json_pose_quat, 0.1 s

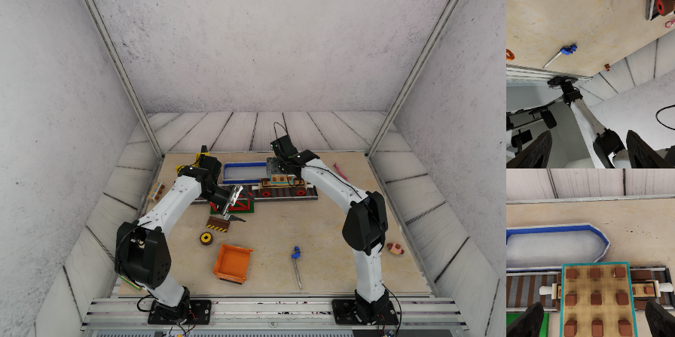R 486 -57 192, 65 4 -76, 3 -100 -3, 92. L 264 79 223, -13 -83 -55, 82 -40 41, 72. Camera -125 54 880, 66 1 -75, 0 -100 -1
{"right": {"position": [0.486, -0.057, 0.192], "rotation": [0.021, -0.938, -0.006, -0.347], "gripper": 0.092}, "left": {"position": [0.264, 0.079, 0.223], "rotation": [0.390, 0.792, 0.382, -0.273], "gripper": 0.072}}

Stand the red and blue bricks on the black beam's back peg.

{"right": {"position": [0.473, -0.061, 0.181], "rotation": [0.008, -0.947, -0.014, -0.321]}, "left": {"rotation": [0.390, 0.792, 0.382, -0.272], "gripper": 0.073}}
